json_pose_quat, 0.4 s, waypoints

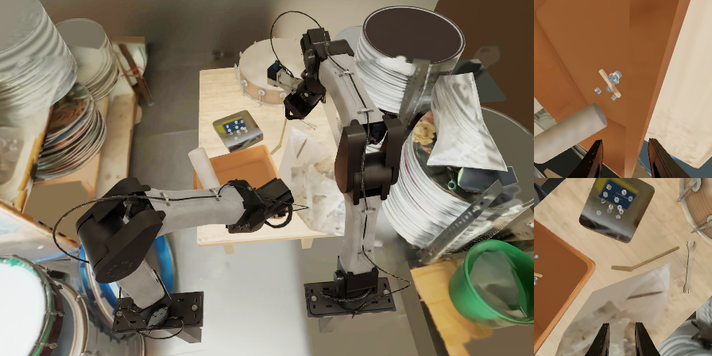R 442 -131 192, 26 32 -91, 76 -65 -1, 23. L 234 37 69, 57 25 -78, -82 8 -57, 41. Camera -174 -29 833, 54 -3 -84, -7 -100 -1
{"right": {"position": [0.442, -0.131, 0.192], "rotation": [0.092, -0.887, -0.411, -0.190], "gripper": 0.023}, "left": {"position": [0.234, 0.037, 0.069], "rotation": [0.308, -0.668, 0.667, -0.118], "gripper": 0.041}}

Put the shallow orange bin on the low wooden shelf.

{"right": {"gripper": 0.024}, "left": {"position": [0.237, 0.044, 0.063], "rotation": [0.318, -0.662, 0.670, -0.106], "gripper": 0.000}}
